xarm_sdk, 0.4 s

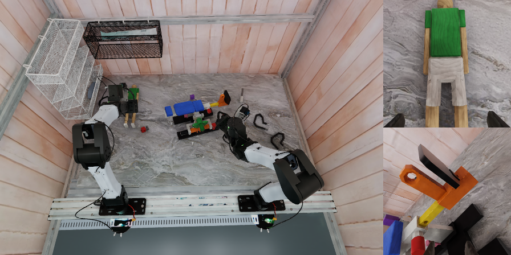R 378 -151 143, 92 22 -32, -11 -64 -76, 29. L 492 322 78, 61 2 -79, 1 -100 -1, 79. Camera -148 -5 966, 49 0 -87, -2 -100 -1
right.set_servo_cartesian([378.1, -150.9, 143.4, -112.7, -34.2, -63.6])
right.set_gripper_position(271)
left.set_servo_cartesian([492.3, 322.5, 78.0, -179.1, -37.8, 0.1])
left.set_gripper_position(735)

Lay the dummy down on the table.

right.set_servo_cartesian([378.0, -150.7, 143.4, -112.6, -34.2, -63.5])
right.set_gripper_position(269)
left.set_servo_cartesian([499.3, 323.4, 57.8, -179.1, -36.8, 0.1])
left.set_gripper_position(738)
